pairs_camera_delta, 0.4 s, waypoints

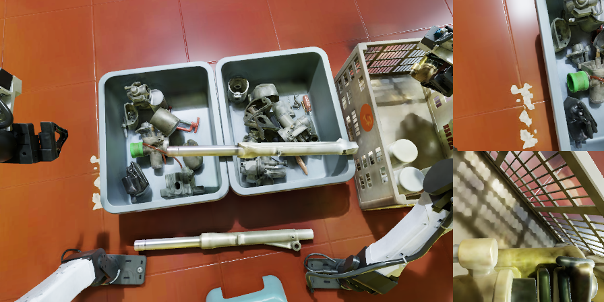R 507 -195 674, -6 -17 98, 59 -80 -11, 74. L -353 -31 521, 3 -23 97, 100 2 -3, 91. Camera 784, -1 -27 -96

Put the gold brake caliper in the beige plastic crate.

R: position x=+7 y=+23 z=+83 rotation rx=-8.3 ry=-3.9 rz=+3.2 grip=-41 | L: position x=+0 y=+0 z=+0 rotation rx=+0.0 ry=+0.0 rz=+0.1
